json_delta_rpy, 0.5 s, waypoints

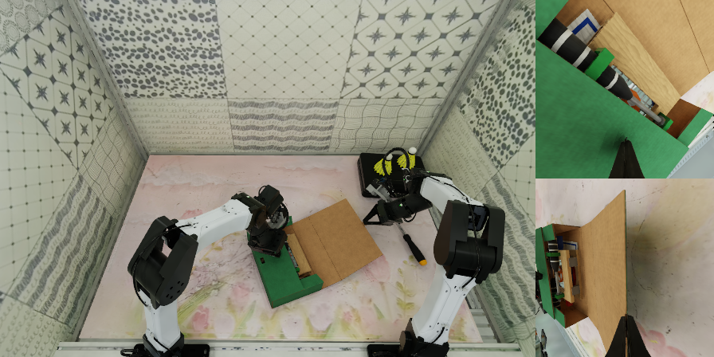R 368 -264 93, 5 67 -74, 27 -73 -63, 2. L 263 24 80, -12 -40 -91, -39 -82 41, 0. Camera -109 49 882, 64 1 -77, 0 -100 0

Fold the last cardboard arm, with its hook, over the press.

{"right": {"position": {"x": 1.0, "y": -1.0, "z": -0.5}, "rotation": {"roll": -1.0, "pitch": 0.1, "yaw": -0.1}, "grip": 0.00}, "left": {"position": {"x": 5.7, "y": -2.1, "z": -3.9}, "rotation": {"roll": 0.5, "pitch": -1.5, "yaw": 0.0}}}
